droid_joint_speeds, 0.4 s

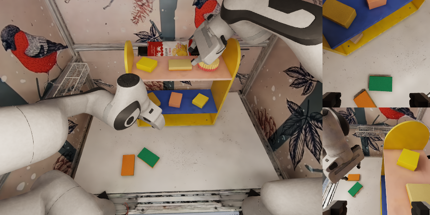R joints -52 -11 23 -107 44 107 -35, 467 -53 551, 0 64 -77, 100 1 0, 76. L joints 20 -29 0 -156 0 137 45, 328 146 304, 14 -10 -98, -56 -83 0, 78. Camera -88 73 894, 64 0 -77, -1 -100 -1

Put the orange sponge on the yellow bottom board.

[0.00, 0.01, 0.00, 0.00, 0.00, 0.01, 0.00, 0.00, 0.00, 0.00, 0.00, 0.00, 0.00, 0.00, 0.00, 0.00]
